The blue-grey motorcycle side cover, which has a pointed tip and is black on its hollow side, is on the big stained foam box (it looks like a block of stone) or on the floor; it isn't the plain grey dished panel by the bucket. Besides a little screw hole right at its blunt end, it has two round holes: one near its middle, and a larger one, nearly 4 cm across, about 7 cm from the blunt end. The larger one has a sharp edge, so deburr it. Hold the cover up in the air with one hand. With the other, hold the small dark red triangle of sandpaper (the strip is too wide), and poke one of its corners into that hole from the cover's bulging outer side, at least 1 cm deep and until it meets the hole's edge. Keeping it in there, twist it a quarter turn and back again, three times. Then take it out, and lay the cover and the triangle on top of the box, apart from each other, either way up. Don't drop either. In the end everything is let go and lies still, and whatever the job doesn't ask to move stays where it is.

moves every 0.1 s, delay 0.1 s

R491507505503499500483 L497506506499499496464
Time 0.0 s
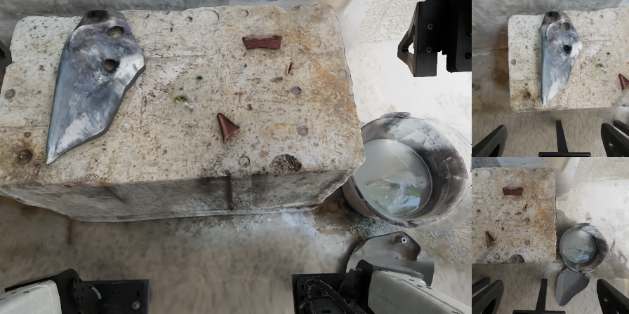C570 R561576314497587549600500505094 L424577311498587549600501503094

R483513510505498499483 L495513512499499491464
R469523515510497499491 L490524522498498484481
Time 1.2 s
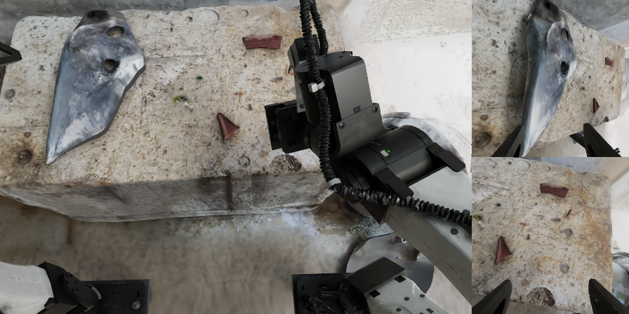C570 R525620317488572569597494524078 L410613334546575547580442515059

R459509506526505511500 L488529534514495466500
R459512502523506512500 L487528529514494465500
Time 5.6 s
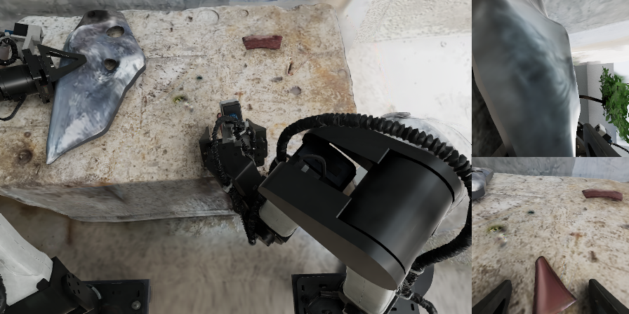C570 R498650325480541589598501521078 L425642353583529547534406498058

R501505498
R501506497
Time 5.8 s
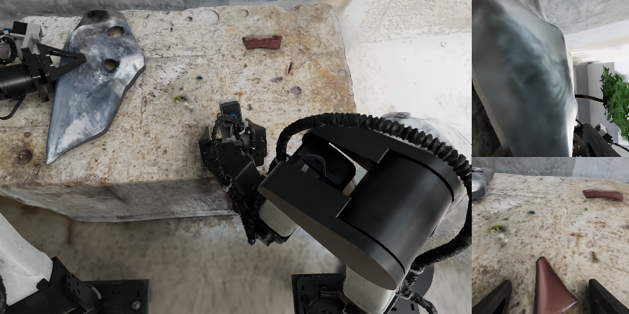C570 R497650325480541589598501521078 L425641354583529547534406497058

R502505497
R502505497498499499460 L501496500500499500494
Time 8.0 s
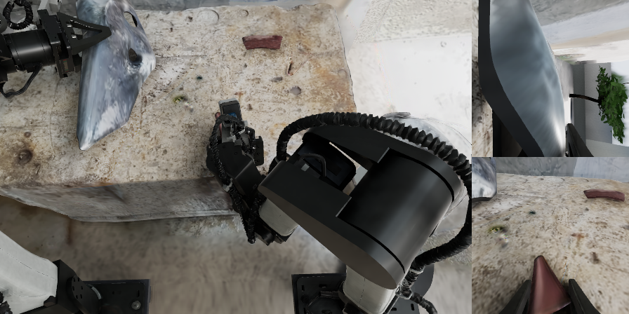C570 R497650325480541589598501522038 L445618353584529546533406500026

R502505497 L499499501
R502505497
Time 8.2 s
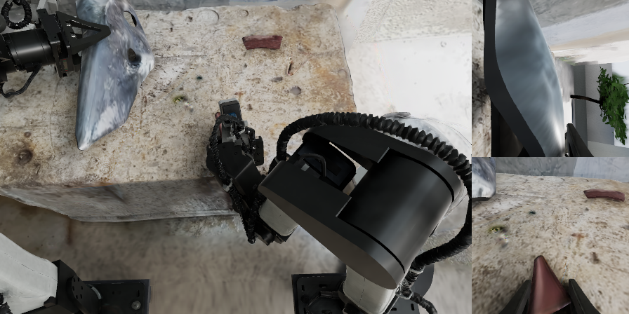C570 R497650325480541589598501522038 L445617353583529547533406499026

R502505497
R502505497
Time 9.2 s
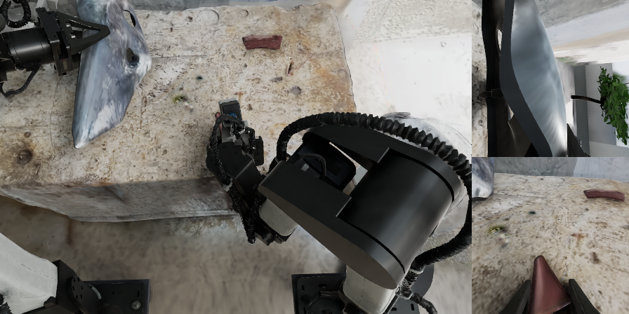C570 R497650325480541589598501522038 L445617353583528548534406497018

R502504497
R502504497
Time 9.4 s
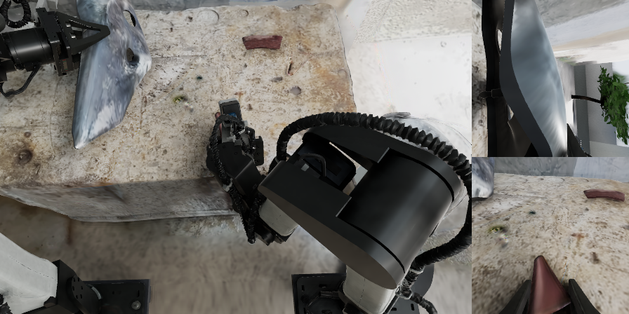C570 R497650325480541589598501522038 L445617353583528548534406497018

R502504498
R502504497
R502504497
R502504497
R502504497
R501493498 L502491499
R501483498 L503480499499501500490
R503467500496498503490 L510465494500503501490
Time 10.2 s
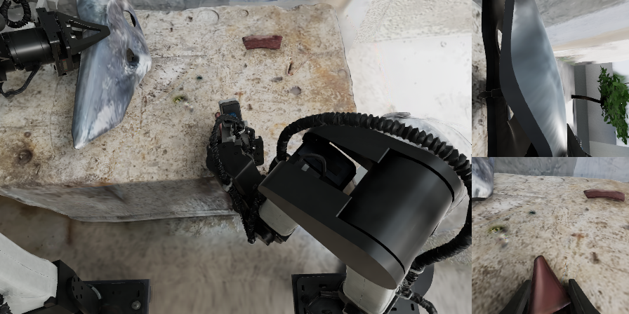C570 R497650325480542588598501522038 L445617353583529547534406499018

R504451503496496507490 L517450491503505502490
R506447507495494516490 L531443481507510503490
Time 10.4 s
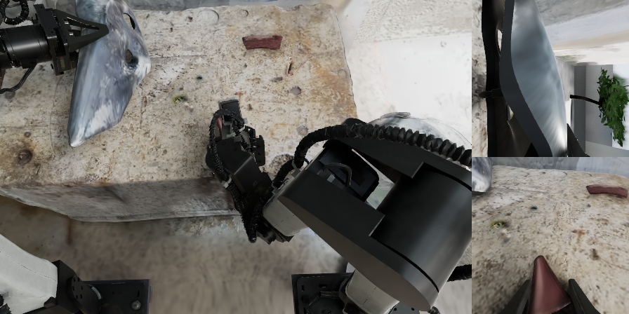C570 R498648324478547585597501524038 L446614352583531546534406503018

R506450509494492523490 L542443472509514504490
R505455506492490527490 L550455461508517505490
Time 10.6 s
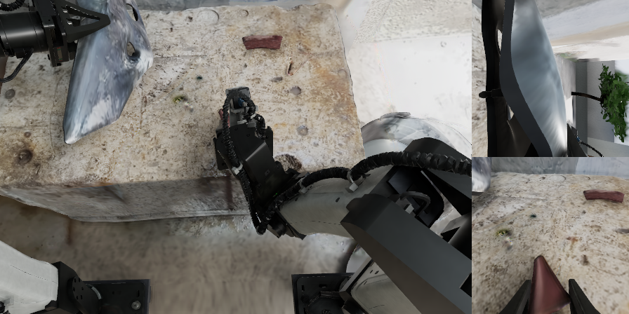C570 R500642325473550582596509526038 L450605349584532543536407499018

R503454501491487529490 L553466452507519505490
R504442497491487530490 L551476445507520505490
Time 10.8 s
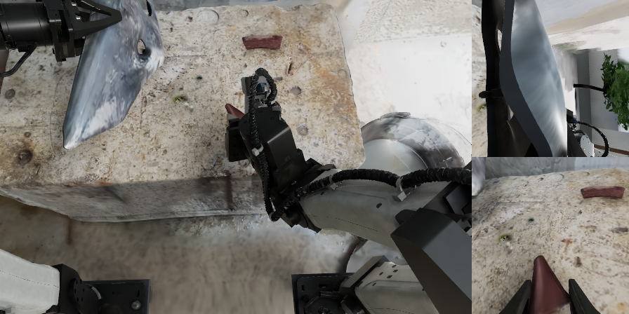C570 R504640325466553577594522526038 L459599343587534536538408493018

R507432496492487530490 L548481440508520505490
R510426495493487529490 L542488437508520504490
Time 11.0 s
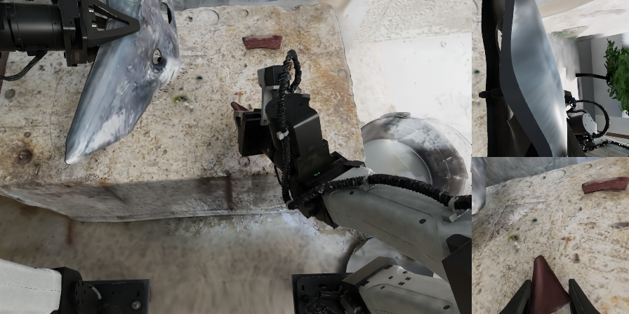C570 R507635325456555571589537526038 L467594335589536528540410486018

R512423494495486528490 L538494435507520503490
R510428489496486526490 L530499442506517502490
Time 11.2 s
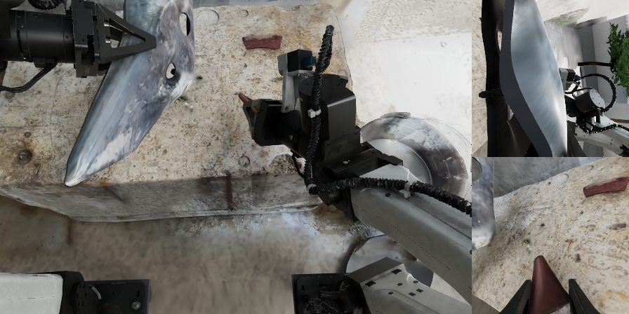C570 R511627325447553566582551525038 L474591325591537520541411479018

R507431484498486524490 L524502448505515502490
R493441486502487520490 L517502461504512501490
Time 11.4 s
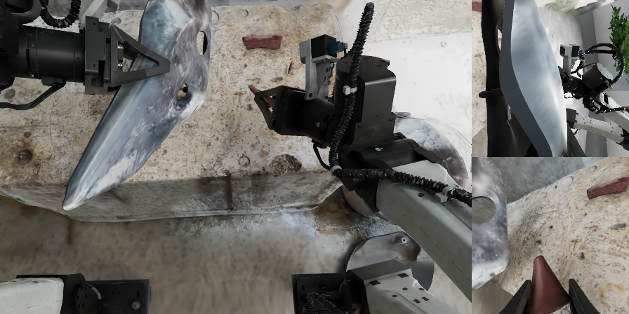C570 R514620324438550561574563524038 L479591315591539512541413473018

R483450491505489516490 L512502471504509500490
R483460497508492511490 L507502484503506499490
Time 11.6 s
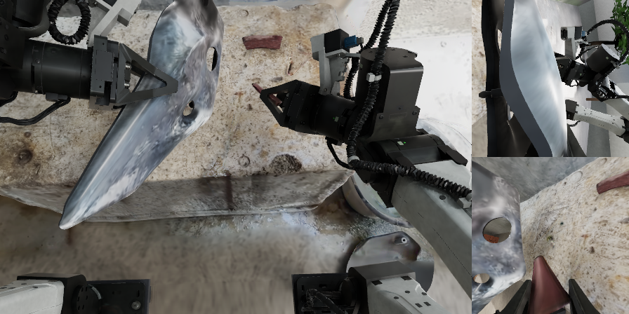C570 R514615321431547555567571523038 L481591309591540508541414470018

R488463502511496507490 L504503491502504498490
R492465506514498504490 L503501496502502498490
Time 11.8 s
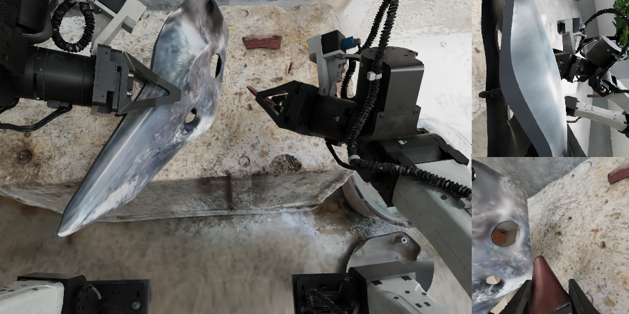C570 R513614319427545552562575522038 L482591307591541506540414468018

R494465507515498503490 L502501498502502497490
R495466508515499502490 L502500499502502497490
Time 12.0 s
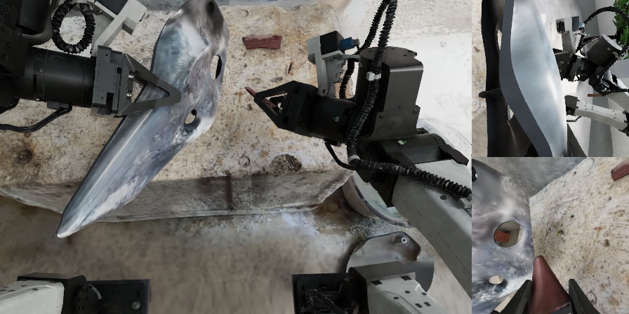C570 R512614319426545551561576521038 L482591307591541506541414468018

R495466509516499502490 L503500499502502497490
R496467509515499501490 L503499499502501497490
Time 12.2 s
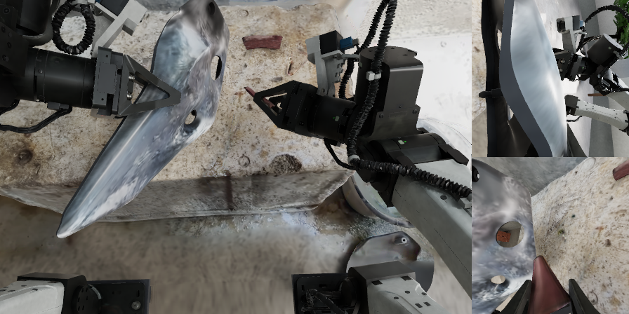C570 R512613319426544551560577522038 L482592306591541506540415467018

R498471508514500501490 L502499499501501497490
R499480507511500501490 L502496500502501497490
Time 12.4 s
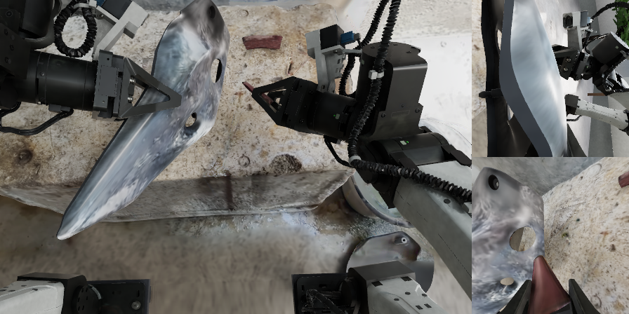C570 R511610320425541552560576526037 L482593306591541505540414468018

R500490505507500500490 L502494502503501497490
R500498503503500500490 L502495502503501498490
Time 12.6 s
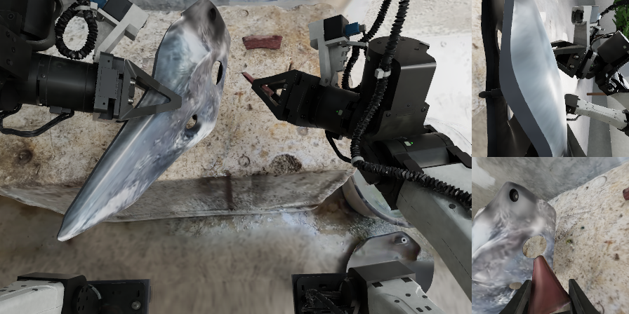C570 R511606321425537554559575531037 L482593306591540504540414468018

R501501502 L501496502
R501503501 L501497501
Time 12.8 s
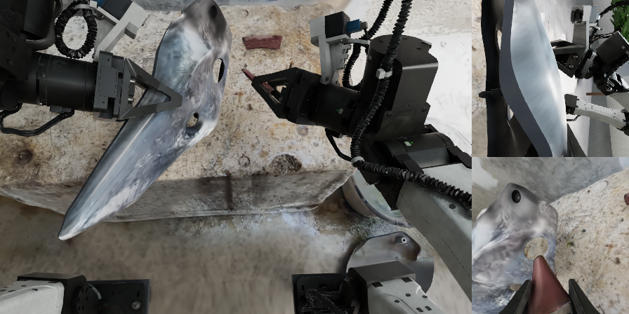C570 R511605321425536555559574532037 L482592306592539505538414467018

R501504500 L500498501
R501504500
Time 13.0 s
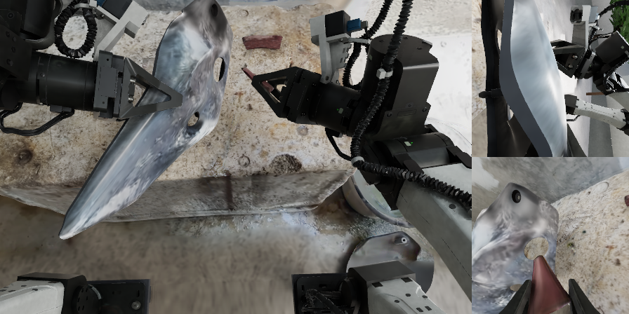C570 R511605321425535555559574533037 L483592306592539505538414466018

R501504500
R501504500
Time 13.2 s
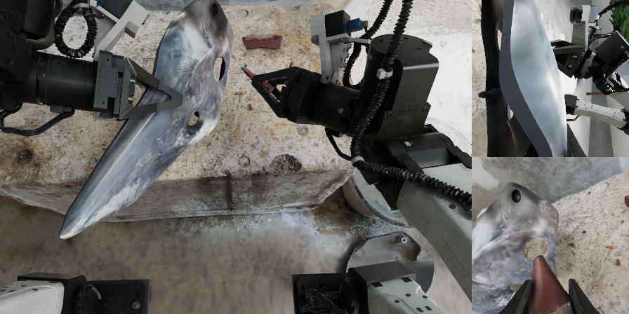C570 R511605321425535555559574533037 L483592306592539505538414466018

R501504500
R501504500
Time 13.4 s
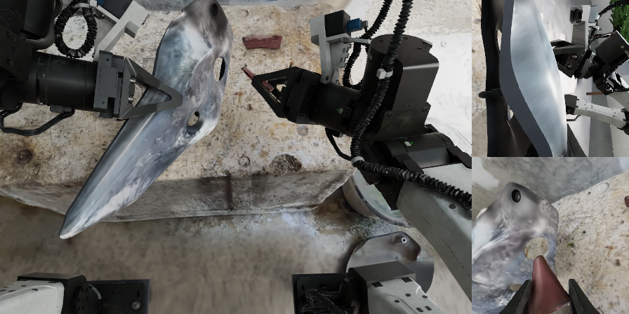C570 R511605321425535555559574533037 L483592306592539505538414466018

R500504500
R500504500
R500504500
R501503500
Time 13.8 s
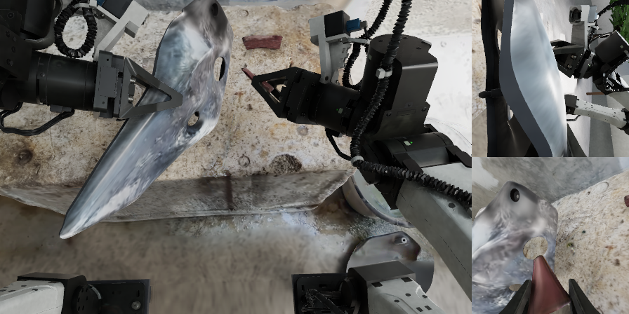C570 R511605321425536555559574533037 L483592306592539505538414466018

hold
hold
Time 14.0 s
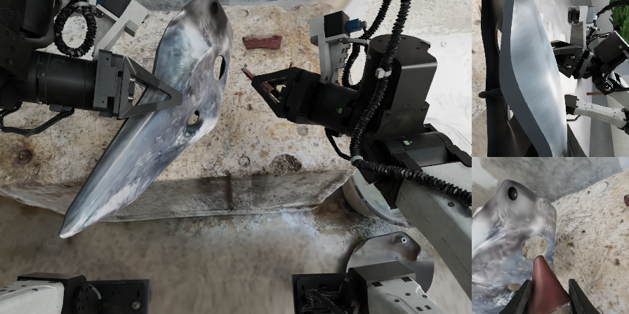C570 R511605321425536555559574533037 L483591306592539505538414465018

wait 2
R495502500499499499490
R491502501498498499490
R486503504497496499490
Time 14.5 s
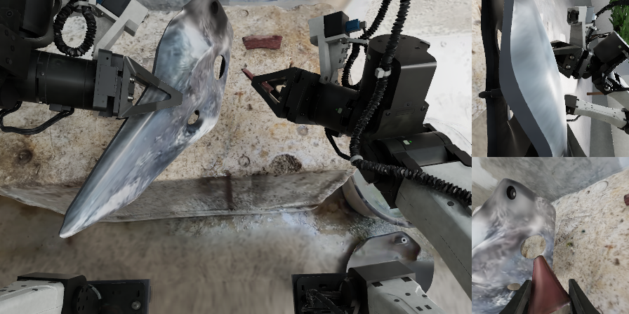C570 R510606321424536554559574532037 L483591306592539505538414465018

R482502507497495499490
R482498509498495499490
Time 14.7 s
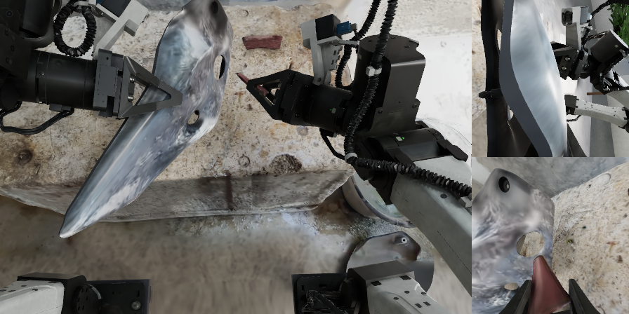C570 R508608322423538551559575532037 L483591306592539505538414465018

R483496508499496499490
R487495507500497500490
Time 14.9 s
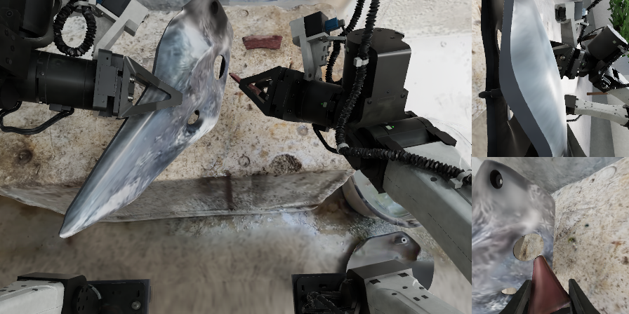C570 R506609323422540548558575531037 L483591306592539505538414465018

R489495505
R493494505
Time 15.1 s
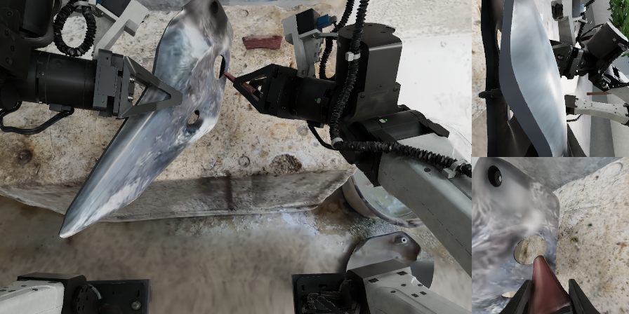C570 R504610323421541546558575532037 L483591306592539505538414465018

R495492504
R496491504
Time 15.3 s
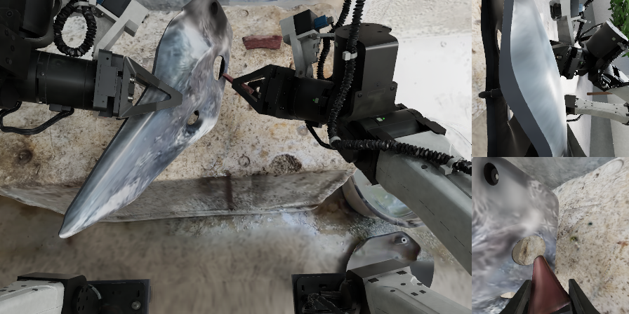C570 R503610323421541546558575532037 L483592306592539505538414465018

R496491504
R496491504
R496491504
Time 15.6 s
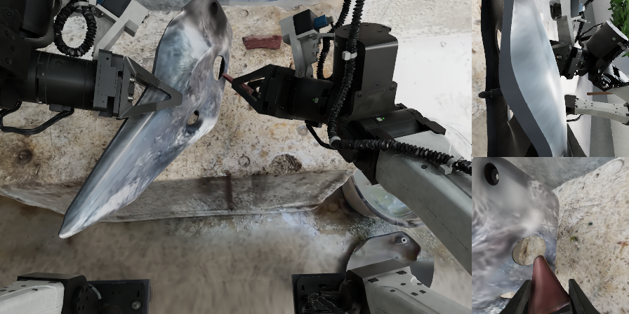C570 R503610323421541546558575532037 L482592306592539505538414465018

R497493504
R500496504
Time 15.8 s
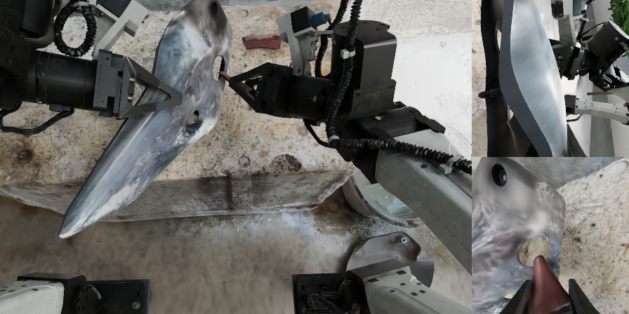C570 R502609323420540545557575533037 L482592306592539505538414465018

R502498504
R502499503
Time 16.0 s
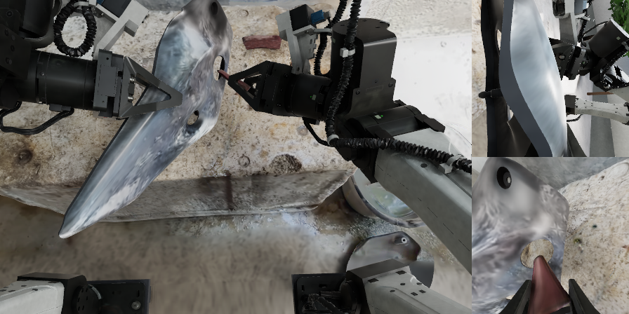C570 R502608324420540545557575534037 L482592306592539505538414465018

R501499503
R501500502
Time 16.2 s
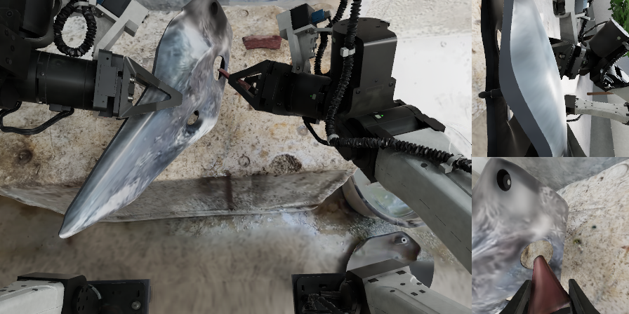C570 R502608324421540546557575533037 L482592306592539505538414465018

hold
hold
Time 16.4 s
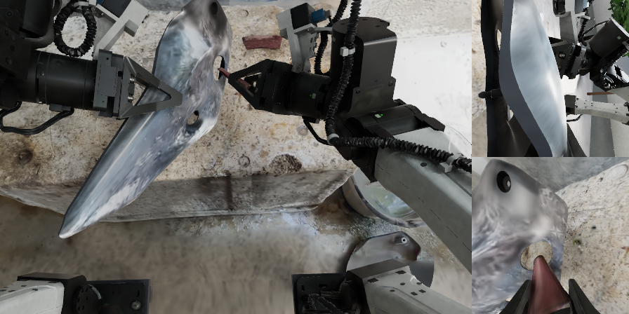C570 R502608324421540546557575533037 L482592306592539505538414465018

hold
R496500502499498499490
R492500504499497499490
R488500506499496499490
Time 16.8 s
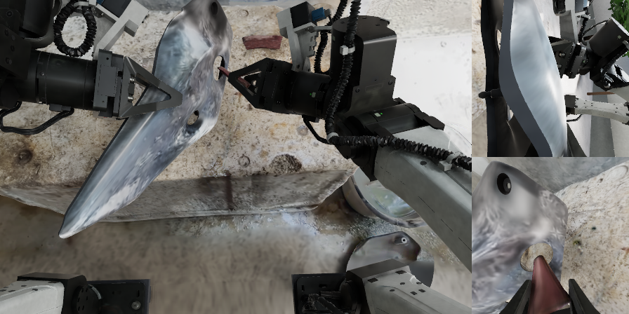C570 R502608325421540546557575533037 L482592306592539505538414465018

R487503504498496499490
R491506502497497499490
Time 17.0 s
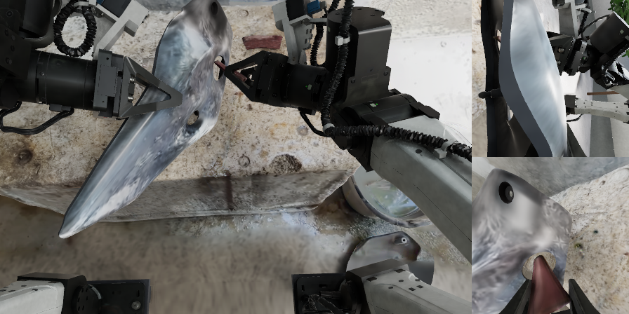C570 R500607327420540545557575534037 L482592306592539505538414465018

R496507501497498499490
R499505499
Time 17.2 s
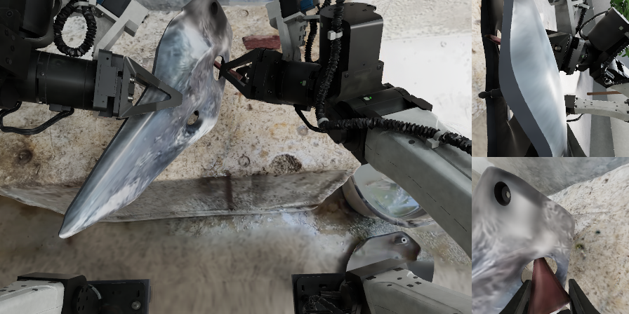C570 R499608328420540544557575534037 L483592306592539505538414465018

R499504497
R501502500514493491490
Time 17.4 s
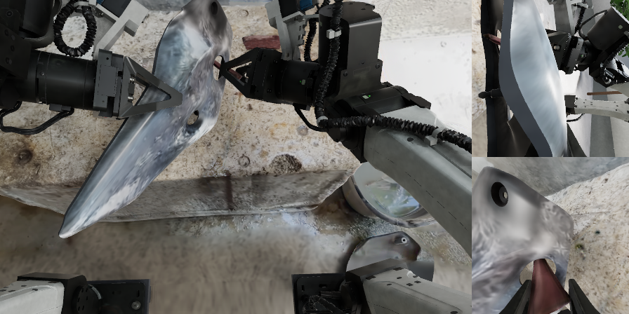C570 R499608328420541544557575534037 L482592306592539505538414465018

R504501504529486484490
R504498507547478474490
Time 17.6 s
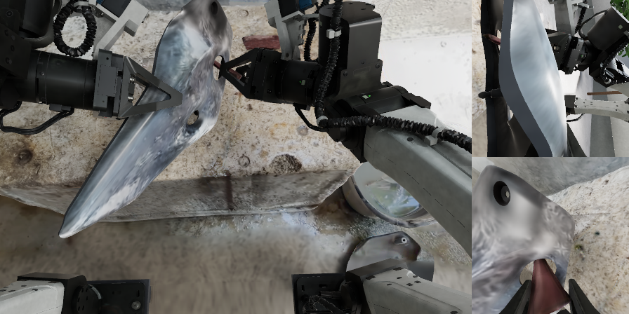C570 R499608328420541544558572539037 L482592306592539505538414465018

R504496510559473468490
R502493507567469464490
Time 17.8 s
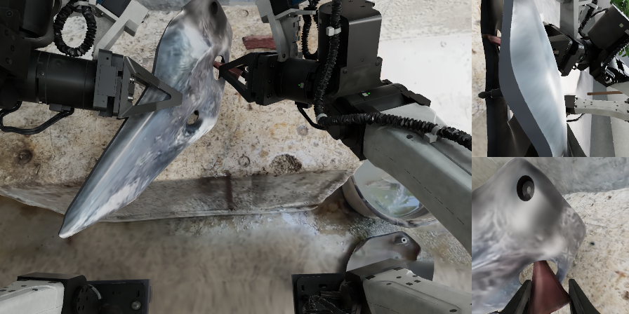C570 R498607329420540544560554559037 L483591306592539505538414465018

R501493504572467461490
R500493501574465460490
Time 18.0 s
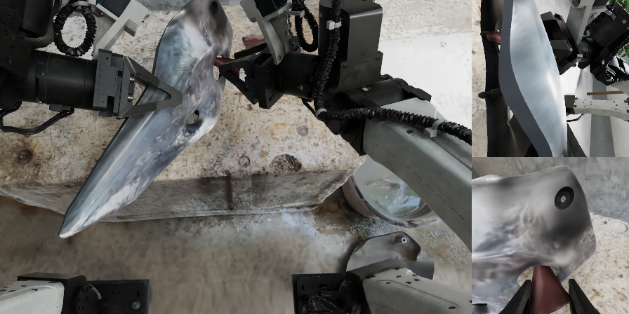C570 R498606331420540545555522580037 L483591306592539505538414465018

R499493499575465460490
R498493498570467462490
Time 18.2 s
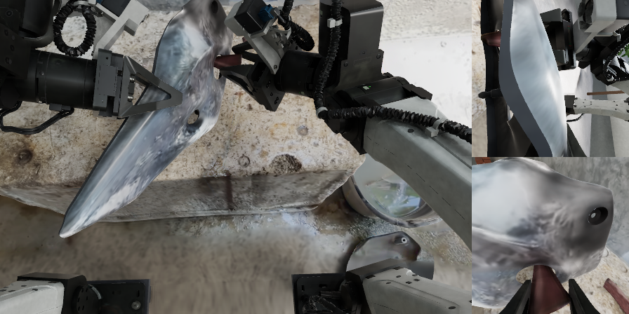C570 R498605331420539545541483589037 L483591306592539505538414465018

R498495496564469465490
R500495498545479476490
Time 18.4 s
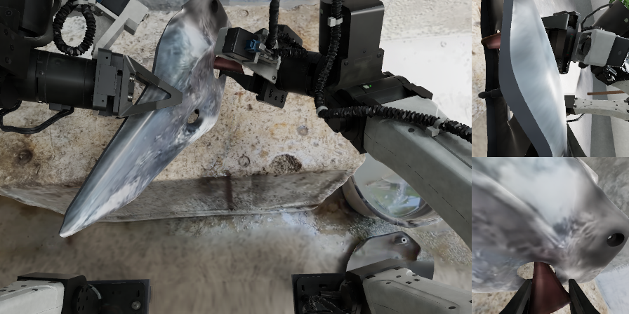C570 R498605331420539545521449583037 L483591306592539505538414465018

R502497499528487485490
R503499500499500500490
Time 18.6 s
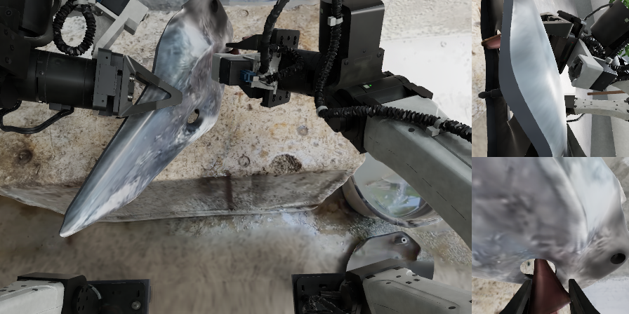C570 R498604331420539545506430571037 L483591306592539505538415464018

R504502500477511512490
R504506499455521523490
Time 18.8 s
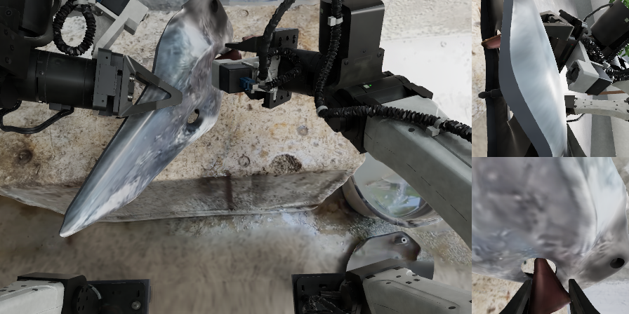C570 R498604331420539545505429570037 L483591306592539505538415464018

R505509499440527531490
R504512495431531535490
